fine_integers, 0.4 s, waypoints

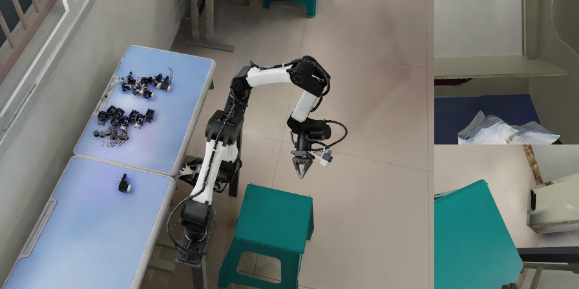R -301 -84 26, -10 89 -44, 38 44 81, 0. L 134 18 38, 96 -2 -27, 3 100 3, 52. Camera -240 968 1605, 15 -57 -81, -97 -25 0
-30106,-8400,2636,-3999,-24195,-14697,0,13421,1846,3849,466,18441,37,5201

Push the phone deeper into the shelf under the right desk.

-30042,-8384,2590,-4010,-24248,-14738,0,13502,1487,5126,468,17964,-209,4853
